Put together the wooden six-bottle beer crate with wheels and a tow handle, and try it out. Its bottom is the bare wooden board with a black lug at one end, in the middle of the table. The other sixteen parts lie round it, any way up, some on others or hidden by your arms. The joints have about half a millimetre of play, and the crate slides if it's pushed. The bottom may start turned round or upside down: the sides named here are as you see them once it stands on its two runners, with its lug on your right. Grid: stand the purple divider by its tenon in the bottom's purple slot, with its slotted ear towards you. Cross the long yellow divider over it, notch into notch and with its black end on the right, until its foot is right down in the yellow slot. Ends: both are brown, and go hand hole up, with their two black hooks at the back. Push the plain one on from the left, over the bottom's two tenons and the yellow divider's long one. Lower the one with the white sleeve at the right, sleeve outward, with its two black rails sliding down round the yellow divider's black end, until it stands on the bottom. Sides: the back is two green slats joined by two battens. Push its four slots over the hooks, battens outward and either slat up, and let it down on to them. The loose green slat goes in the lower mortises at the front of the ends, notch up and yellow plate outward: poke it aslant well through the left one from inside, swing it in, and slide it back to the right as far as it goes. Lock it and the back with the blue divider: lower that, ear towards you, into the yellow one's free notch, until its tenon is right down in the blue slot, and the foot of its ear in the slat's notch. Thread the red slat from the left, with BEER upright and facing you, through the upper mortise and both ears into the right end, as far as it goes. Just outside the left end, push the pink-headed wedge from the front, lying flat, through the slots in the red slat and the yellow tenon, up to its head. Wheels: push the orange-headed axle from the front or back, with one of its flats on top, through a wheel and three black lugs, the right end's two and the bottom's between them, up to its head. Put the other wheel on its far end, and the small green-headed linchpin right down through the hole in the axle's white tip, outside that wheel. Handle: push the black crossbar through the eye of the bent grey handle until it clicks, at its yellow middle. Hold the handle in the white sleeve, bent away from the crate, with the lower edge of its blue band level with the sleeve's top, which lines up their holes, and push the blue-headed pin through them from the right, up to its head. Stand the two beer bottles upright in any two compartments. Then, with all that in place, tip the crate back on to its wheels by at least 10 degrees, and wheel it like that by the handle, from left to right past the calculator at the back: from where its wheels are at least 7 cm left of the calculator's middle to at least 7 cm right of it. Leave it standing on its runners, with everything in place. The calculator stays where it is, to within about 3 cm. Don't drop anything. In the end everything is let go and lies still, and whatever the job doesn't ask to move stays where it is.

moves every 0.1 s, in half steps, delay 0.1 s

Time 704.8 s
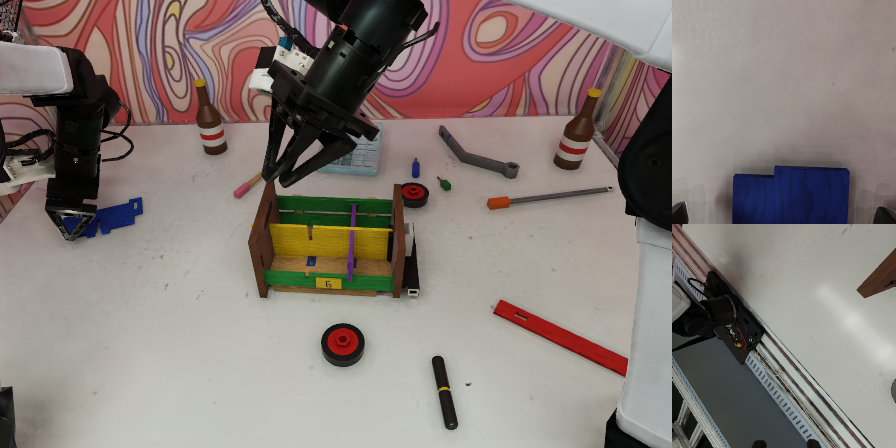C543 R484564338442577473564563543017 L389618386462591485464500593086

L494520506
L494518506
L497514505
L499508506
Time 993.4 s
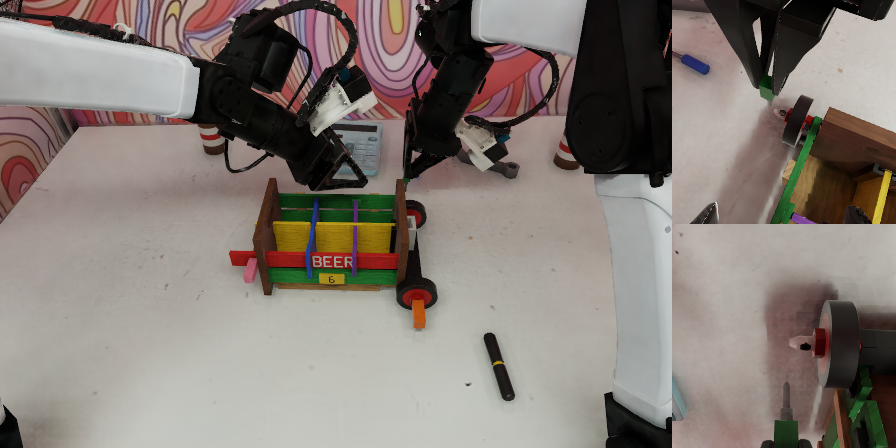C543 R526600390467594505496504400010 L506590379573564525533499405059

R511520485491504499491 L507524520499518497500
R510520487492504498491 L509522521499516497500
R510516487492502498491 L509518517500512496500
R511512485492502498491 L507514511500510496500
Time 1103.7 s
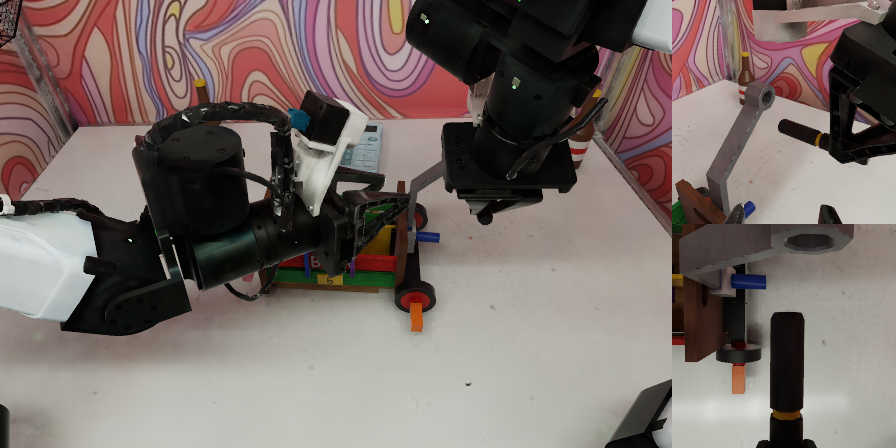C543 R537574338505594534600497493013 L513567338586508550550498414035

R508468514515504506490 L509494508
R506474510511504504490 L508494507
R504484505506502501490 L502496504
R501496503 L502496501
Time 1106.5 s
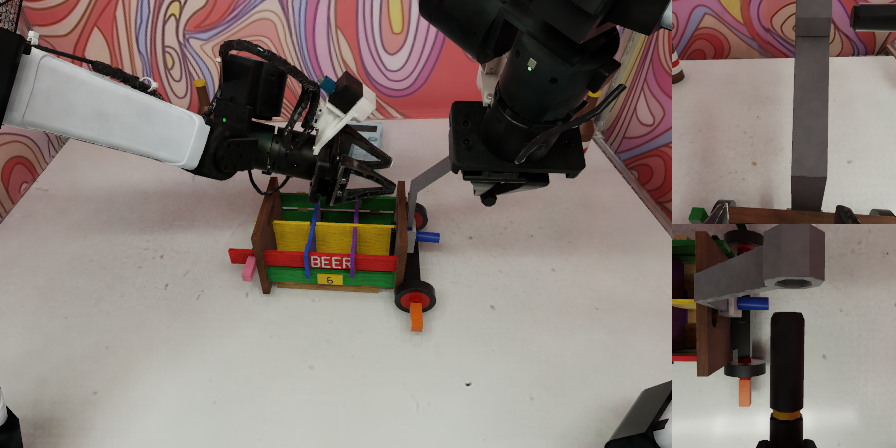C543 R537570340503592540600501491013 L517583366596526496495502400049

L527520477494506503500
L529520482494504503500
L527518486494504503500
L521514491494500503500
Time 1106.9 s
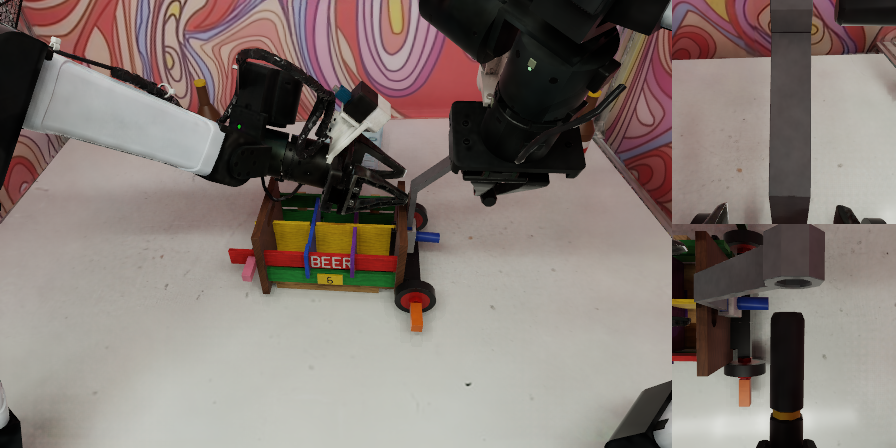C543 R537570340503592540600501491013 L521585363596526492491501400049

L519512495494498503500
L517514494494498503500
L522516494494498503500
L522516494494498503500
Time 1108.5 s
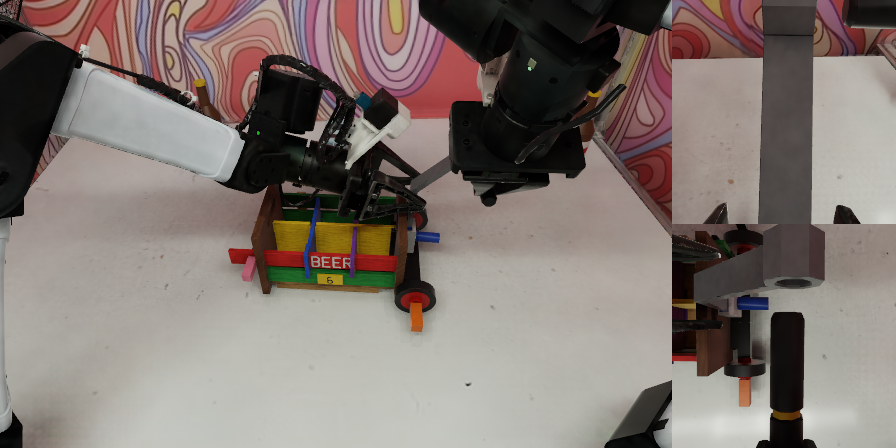C543 R537570340503592540600501491013 L526587362596527491491499400049

hold
hold
hold
hold
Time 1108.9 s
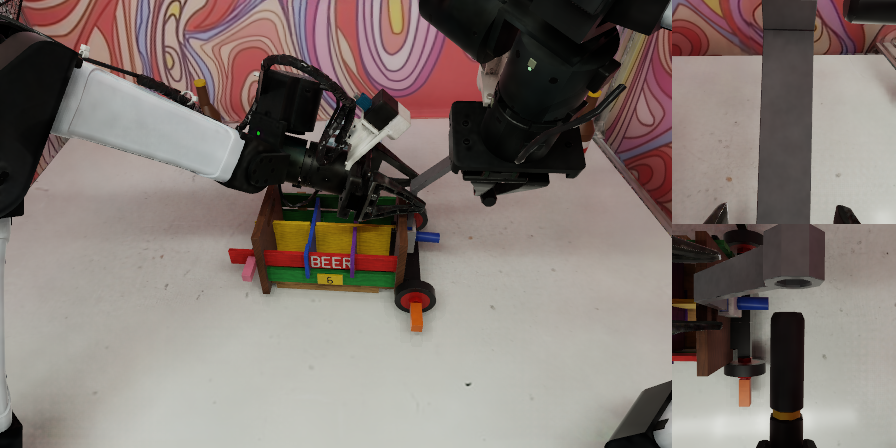C543 R537570340503592540600501491013 L526587362596527491491498400049

L500500500500500500460
L500500500500500500460
L500500500500500500469
L500500500500500500481
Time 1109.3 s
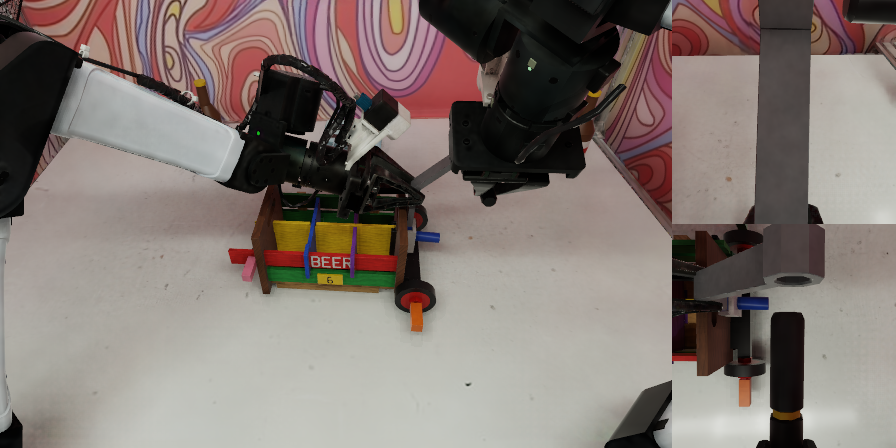C543 R537570340503592540600501491013 L526587362596527491491498400020

L500500500500500500481
L500500500500500500481
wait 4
R503500506
R505500512
R504500516
R503498518
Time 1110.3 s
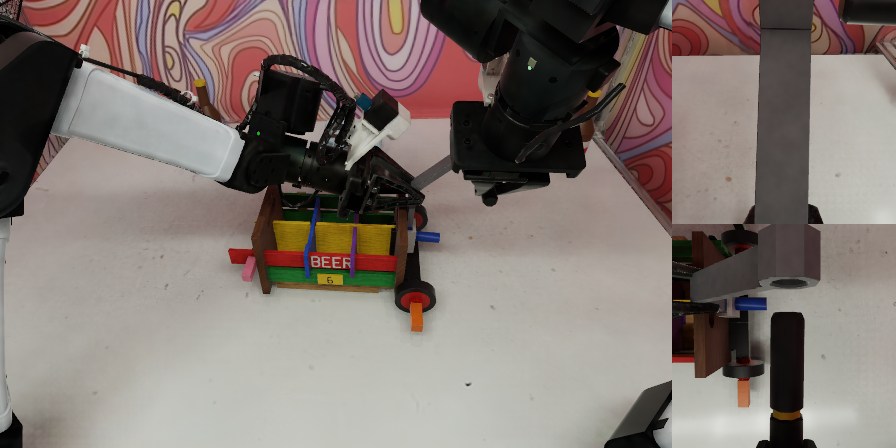C543 R538570340504592539599500490013 L526587362596527491491498400020

R499496513
R498492511
R495492509
R495492509
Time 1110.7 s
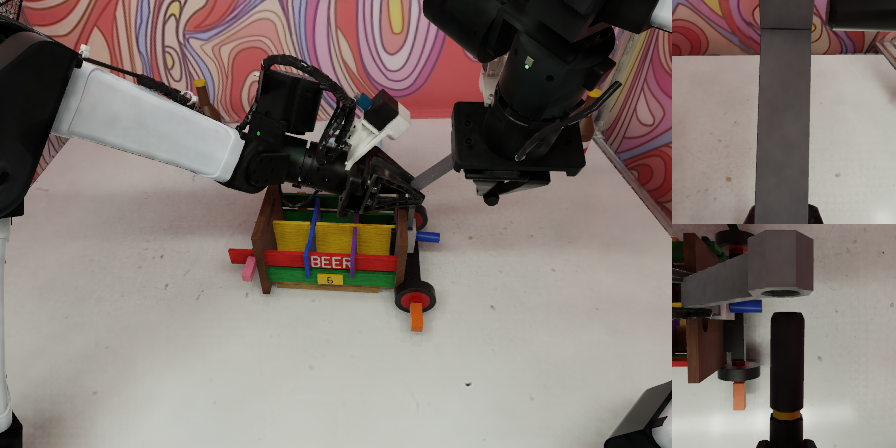C543 R539571341504592538599499490013 L526587362596527491491498400020

R497492510
R497492510
R498492508
R497492505
R498494503
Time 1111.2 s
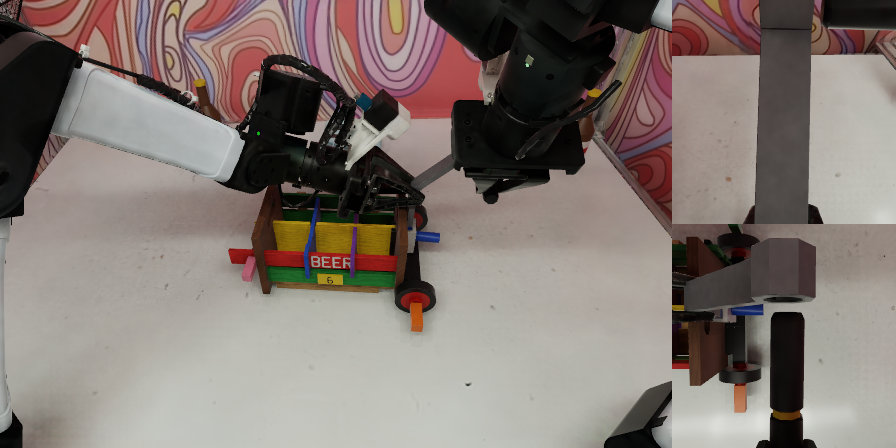C543 R539571342504592539600500490013 L526587362596527491491498400020

R498494503
R499496502
hold
hold
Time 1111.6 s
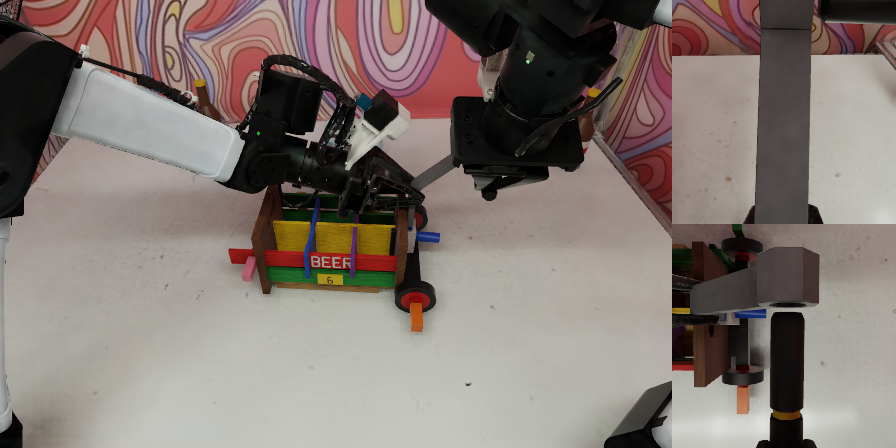C543 R538570342503592540600501491013 L526587362596527491491498400020

hold
R501500503
R500498507
R501498510
R500500512
R501502510
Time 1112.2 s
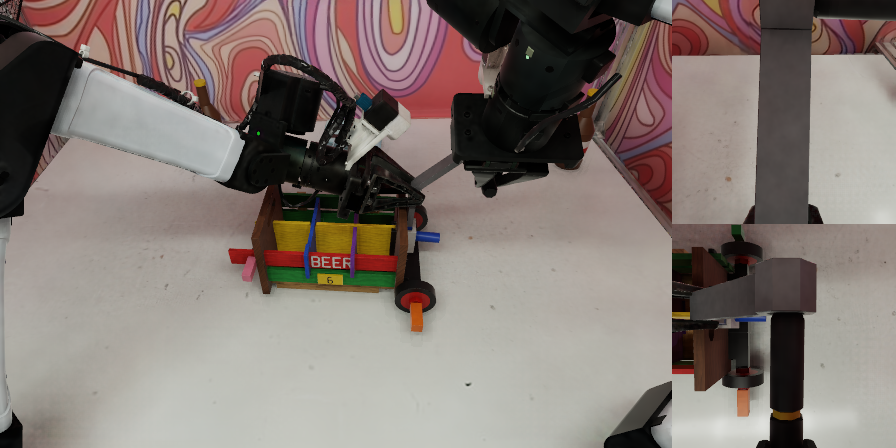C543 R538570343503592540600501490013 L526587362596527491491498400020

R500500512
R500498512
R501498514
R503498511
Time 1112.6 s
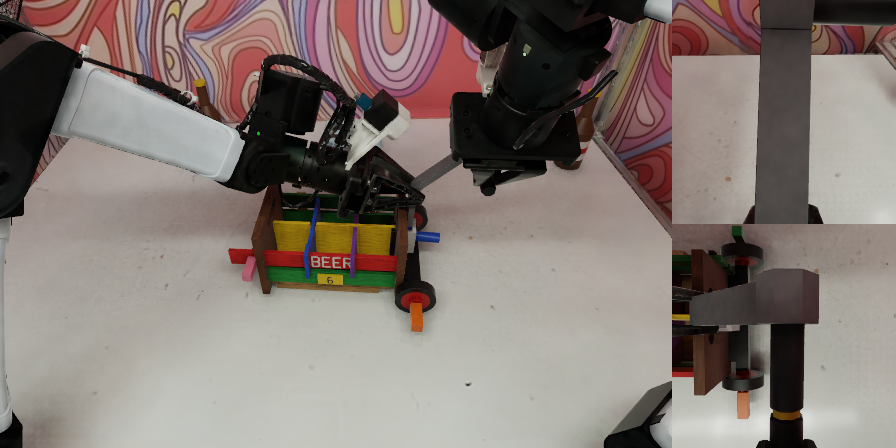C543 R538570344503592539600501491013 L526587362596527491491498400020

R500498507
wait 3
R500498507
R501498514
R501498519
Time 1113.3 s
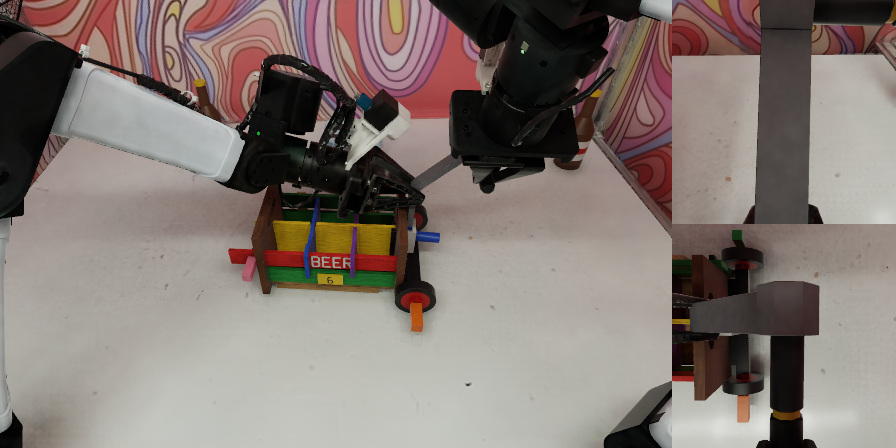C543 R539570346503592539600501490013 L526587362596527491491498400020

R501498522
R502498520
R500498523
R501498526
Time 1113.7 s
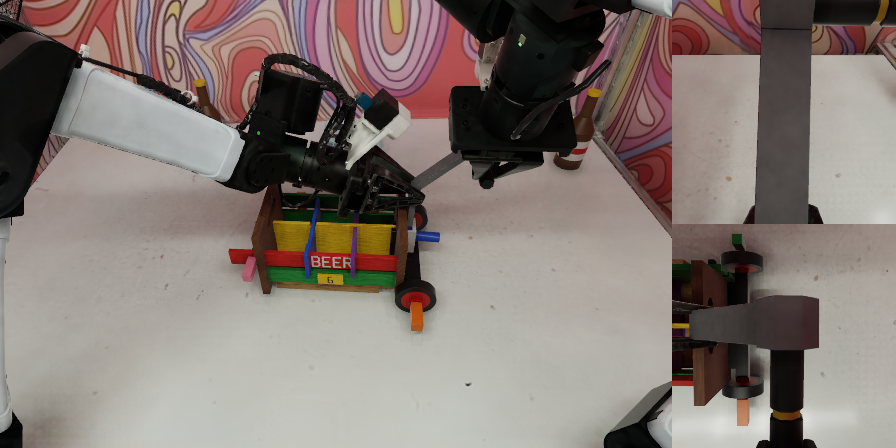C543 R539570347503592538600501491013 L526587362596527491492497400020

R501498522
R502498517
R500498512
R500498512
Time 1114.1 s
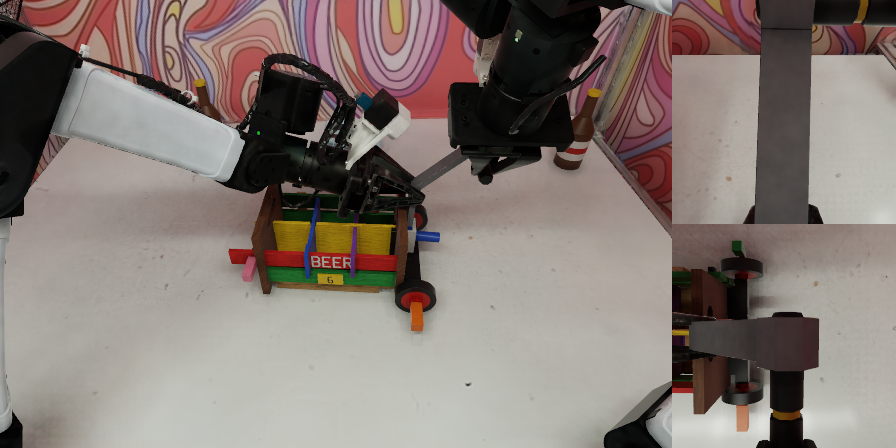C543 R539570349503592538600501491013 L526587362596527491492497400020

R500498512
R500498512
R499498509
R499498506
R500498504
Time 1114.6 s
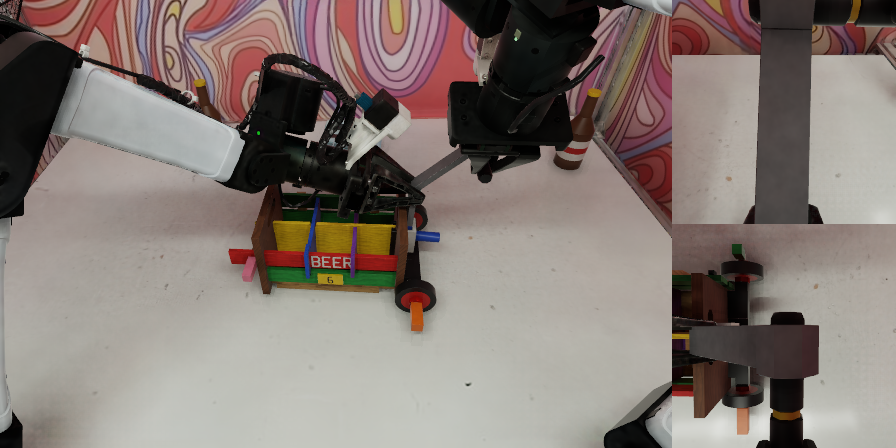C543 R539570350503592539600501491013 L526587362596527491492497400020

R500498504
R500498504
R500498504
R500498504
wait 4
R500498507
R501498514
R501498514
R501498514
R501498514
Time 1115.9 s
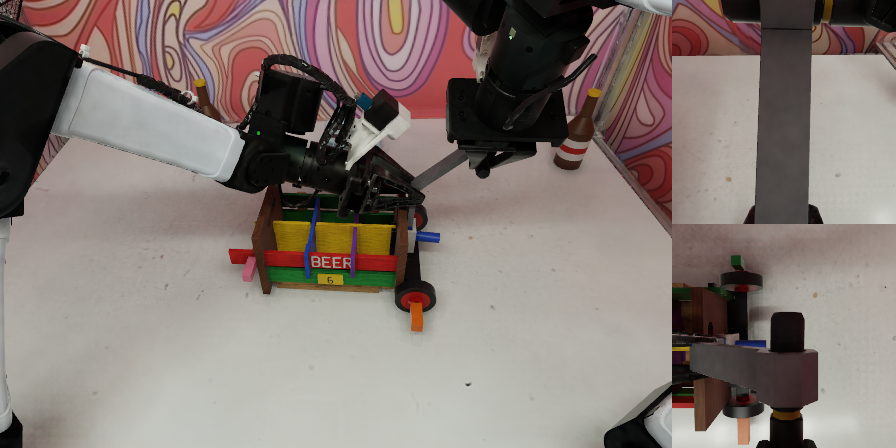C543 R539570352503592540599501490013 L526587362596527491491498400020

R501498514
R502498513
R501498510
R499498509
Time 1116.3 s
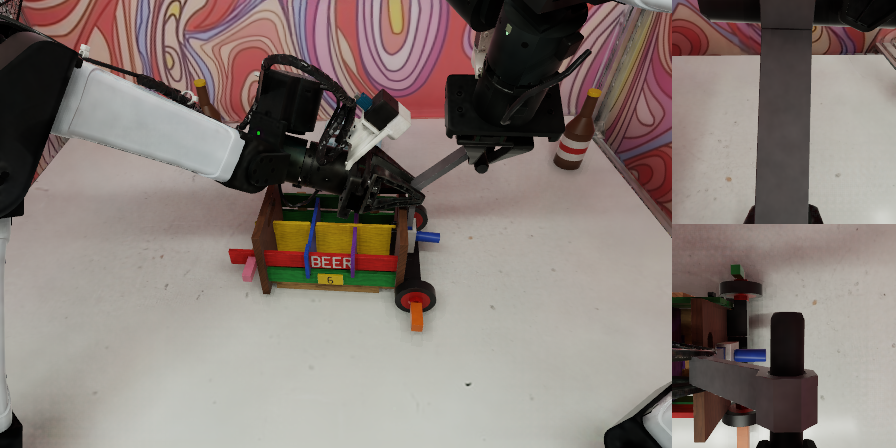C543 R539570354504592540599500490013 L526587362596527491491498400020

R501498510
R500498504
hold
hold
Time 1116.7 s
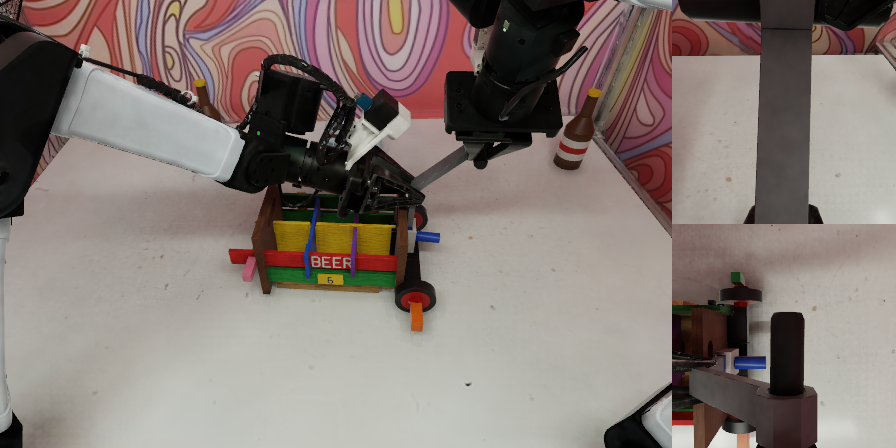C543 R539570356504591540599500490013 L526587362596527491491498400020

hold
hold
hold
hold
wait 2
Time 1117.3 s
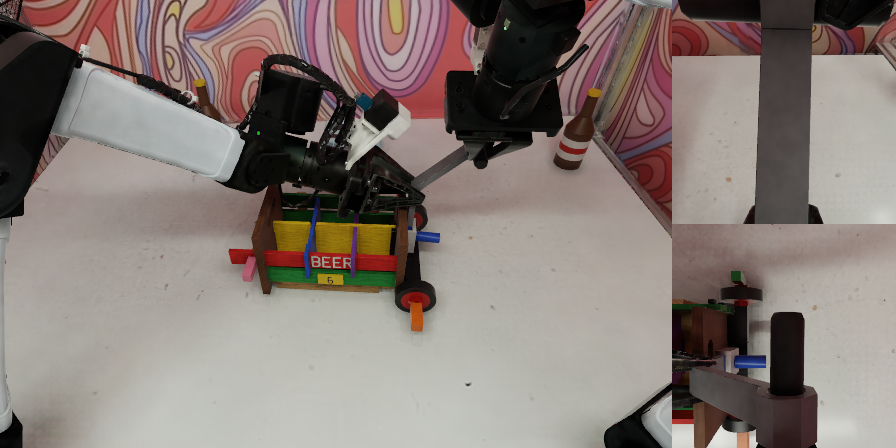C543 R539570356503592540600501490013 L526587362596527491491498400020

R499498497500498500540 L500500500500500500540
R498498499500498500540 L500502500500500500540
R499502497500500500531 L500500500500500500537
R503510490497500498505 L500500500500500500509
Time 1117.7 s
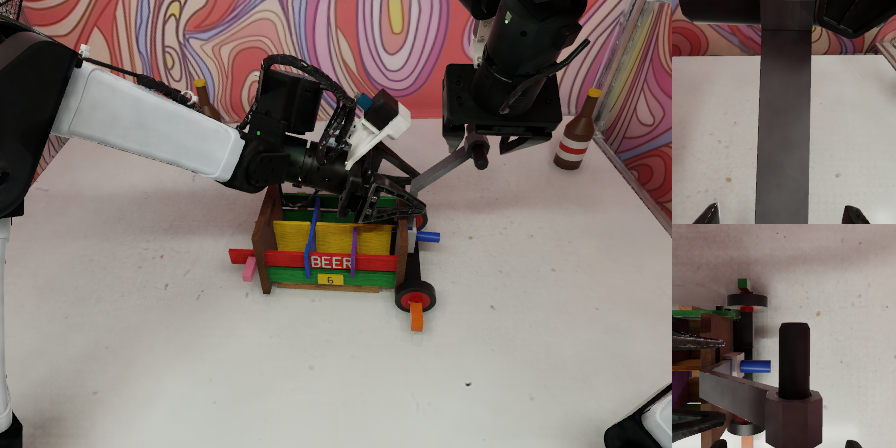C543 R539569357502591542600502491052 L526587362596527491491498400059

R504512489495500497500
R504512489495500497500
R504512489495500497500
R504512489
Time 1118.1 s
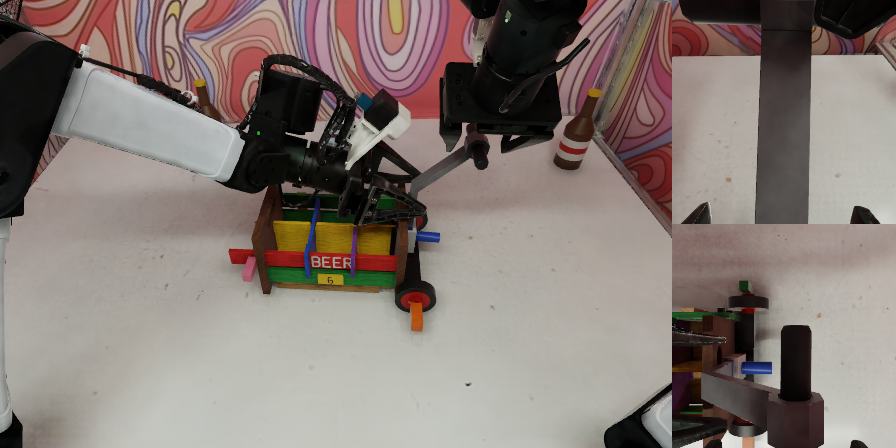C543 R539569357502591542600502491055 L526587362596527491491498400065

R505508491
R503504495
hold
hold
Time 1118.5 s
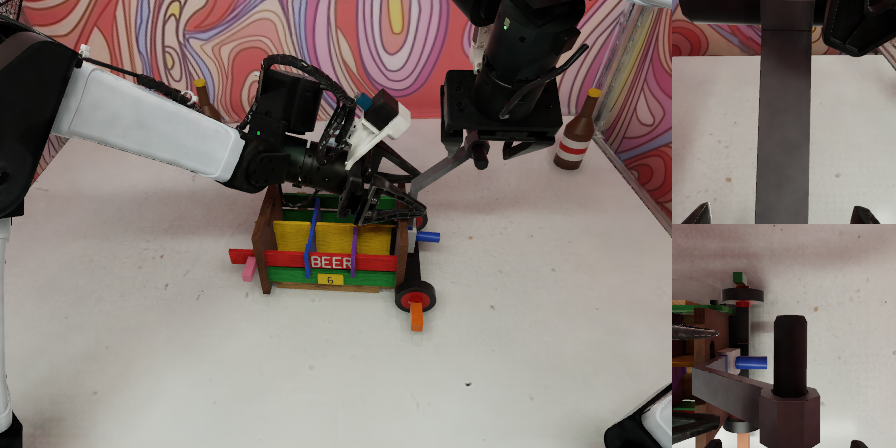C543 R539570356503592540600501491055 L526587362596527491491498400065

R499478490
R497458482
R504440500502504501500
R510432522505506503500
R524456551503508502500
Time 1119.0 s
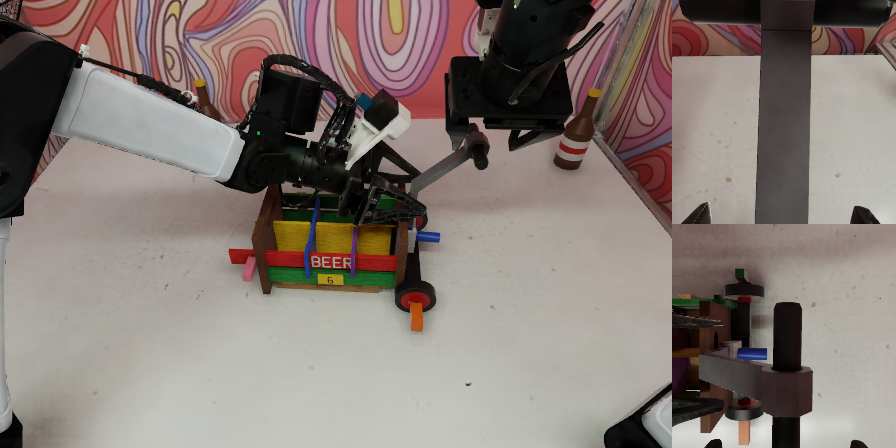C543 R539564355502591541600501491055 L526587362596527491491498400065

R533488570500508500500
R535506583498506499500
R517506563
R515498566505498503500
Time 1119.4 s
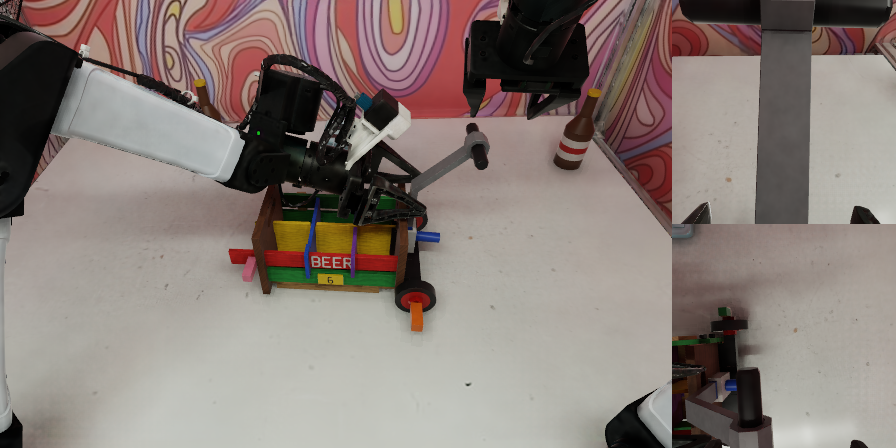C543 R546561364507591541599500483055 L526587362596527491491498400065

R521494572509496505500
R534492589510500506500
R522496573509498505500
R522498573509496505500
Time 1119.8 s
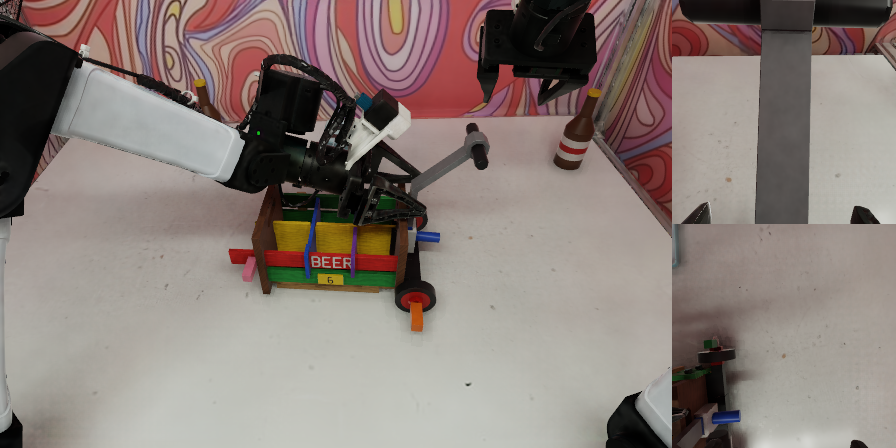C543 R552561373508590542598501480055 L526587362596527491491498400065

R527498573509496505500
R543496585511498504500
R531498569510498503500
R531500566510496503500
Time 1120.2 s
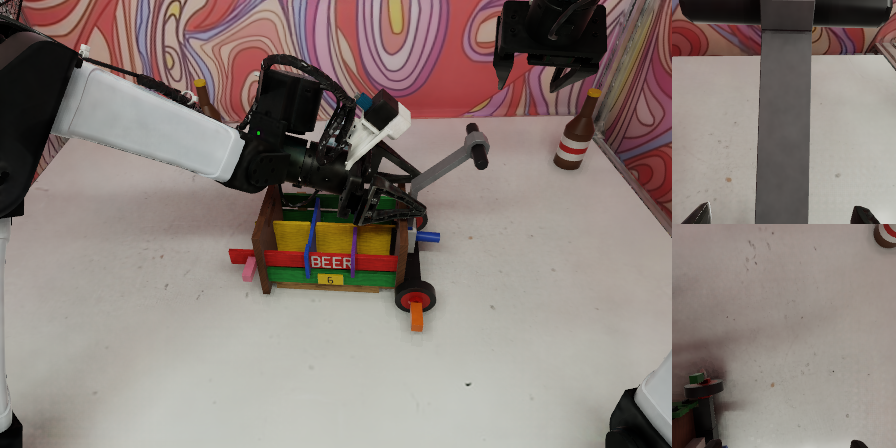C543 R560562382508590544598502478055 L526587362596527491491498400065

R537498568512496503500
R550498580512498503500
R541500565511498502500
R541500565511496502500
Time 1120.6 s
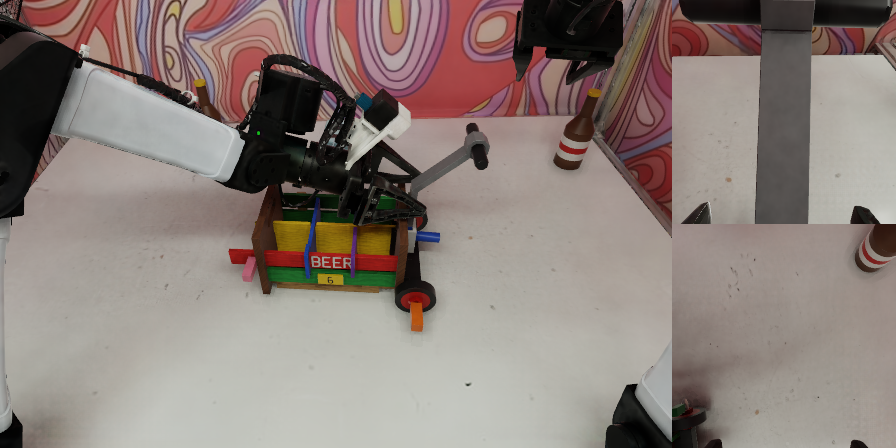C543 R568563389510588546597502476055 L526587362596527491491498400065

R544500563511496502500
R560500572513496501500
R548502560512498500500
R548504556512496500500
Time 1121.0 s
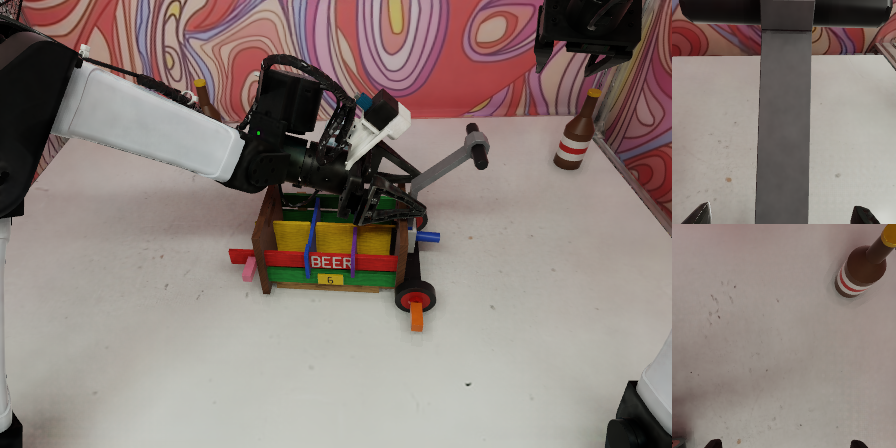C543 R577564395511587548597502474055 L526587362596527491491498400065

R552502558512496500500
R564500565514496499500
R556500556512498500500
R550504550512496500500 L489498503
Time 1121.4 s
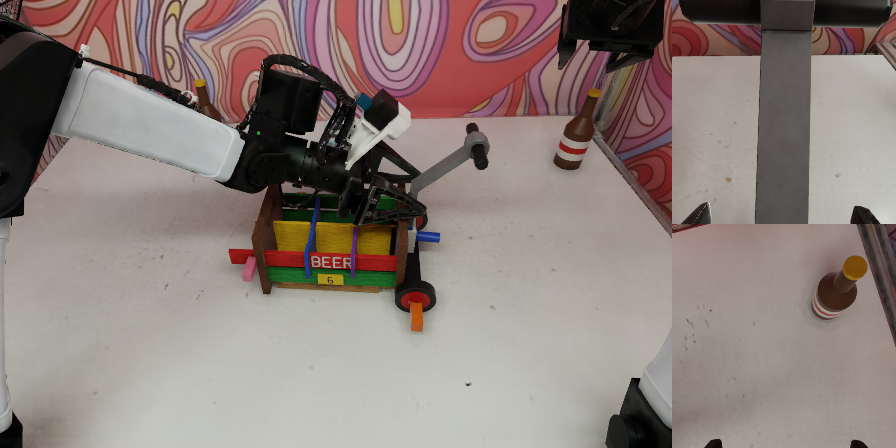C543 R587565400514586550596501472055 L526587362596527491491498400065

R543502546512494500500 L479494504
R544500548513494498500 L476492502
R545500547512496500500 L473490503
R538500543510496499500 L473482503
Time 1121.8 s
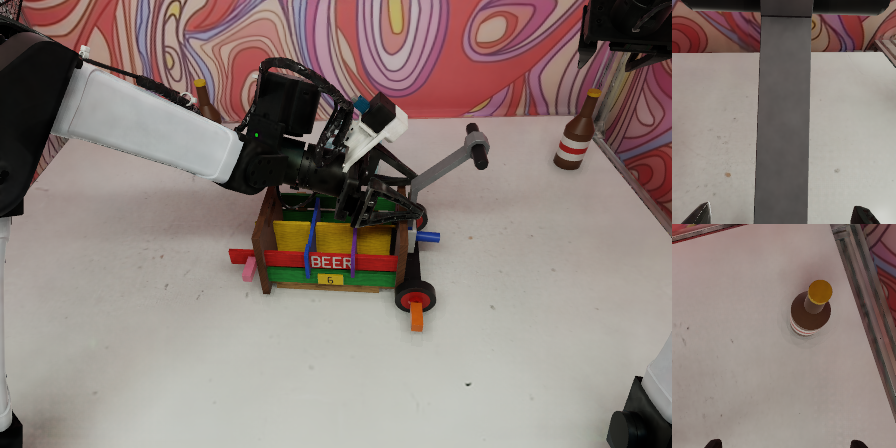C543 R595566404515584551596500471055 L524588362596528491491498400065

R521500535509496501500 L480478498
R516500532509496501500 L480476495
R516500532509496501500 L480470495
R520500533509496501500 L477468496
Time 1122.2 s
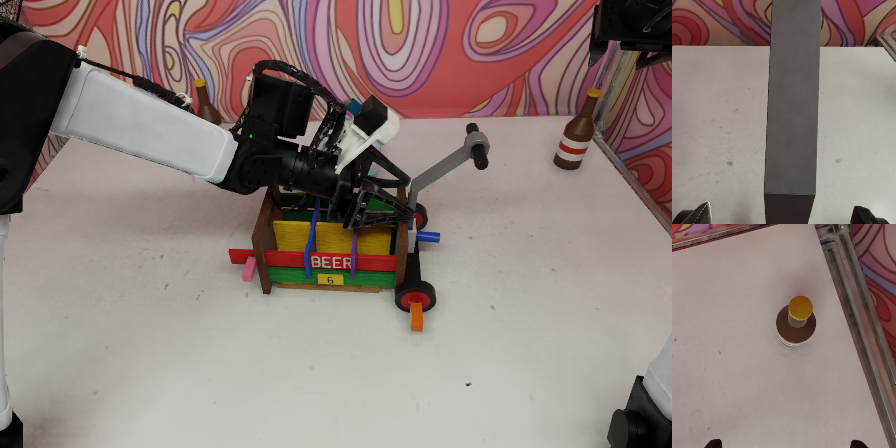C543 R599566405516584552596500471055 L522590363595529491491496400065

R523502532509496501500 L476462498
R521502531509496501500 L477460496
R519502532509496501500 L477462496
R514502531507496500500 L480464495
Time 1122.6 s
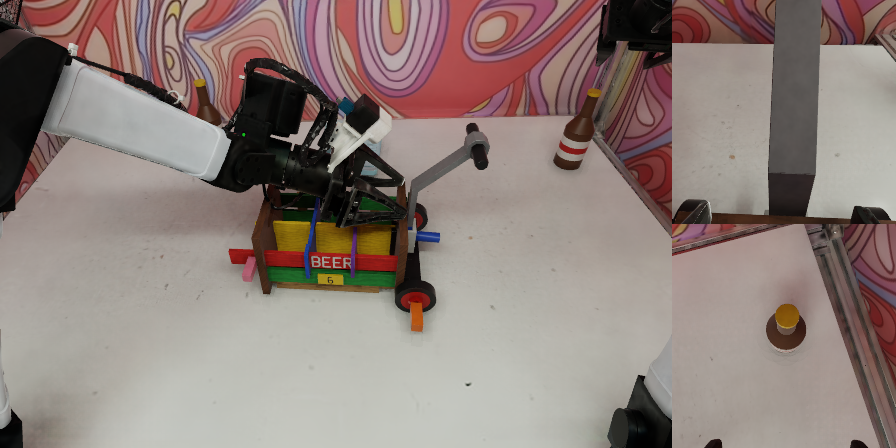C543 R602566406517583553595499470055 L520589363595529491492496400065

R511502529506496501500 L482466494
R507500527506496501500 L487468495
R504500525506496501500 L490468494
R505500524506496501500 L490468494
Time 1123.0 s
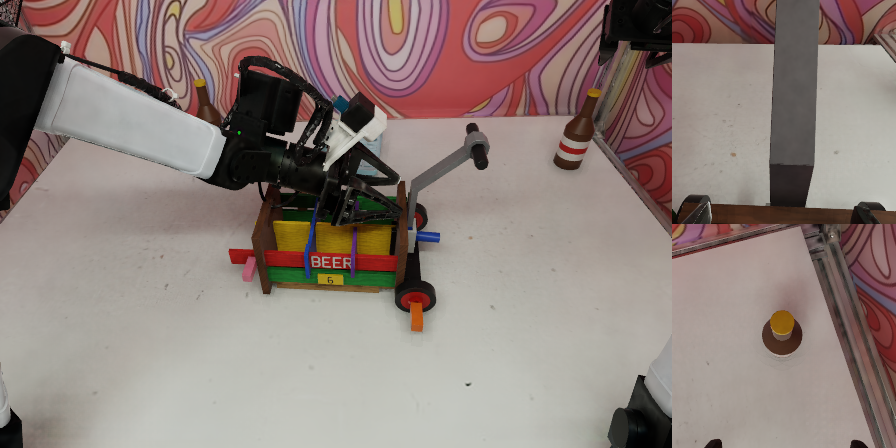C543 R603566407518583553595499470055 L519589363595529491491496400065

R505500524506496501500 L490468494
R503502523505496503500 L493472496
R502502520505496503500 L497482498
R501500514 L499496497
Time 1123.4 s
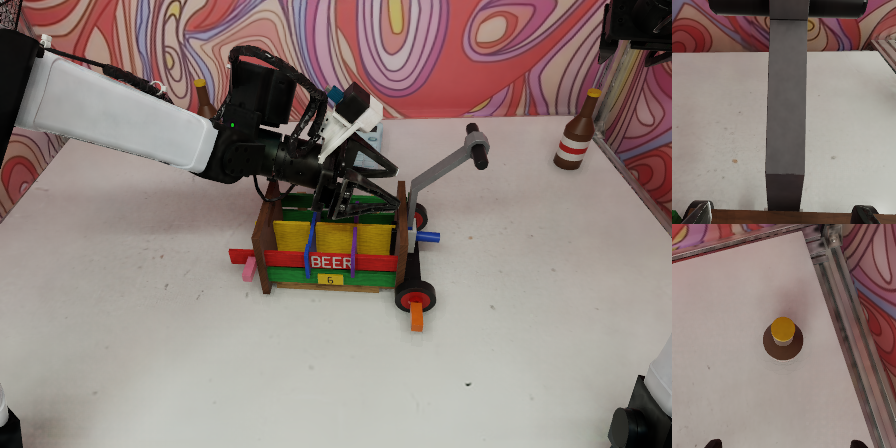C543 R603567409517582554596500471055 L518585363596527491491498400065

R499498509
R500496504
hold
hold
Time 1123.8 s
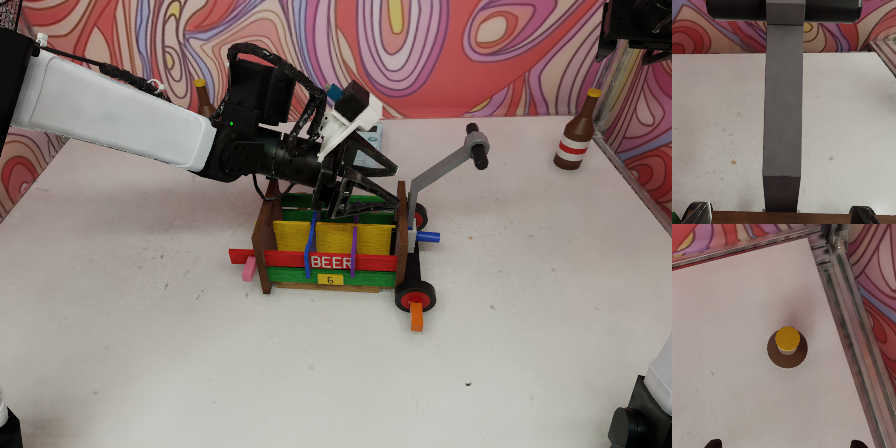C543 R603567410515581556596501472055 L518585362596527490490498400065

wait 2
R505518512
R509536524
R512560539
R514576547
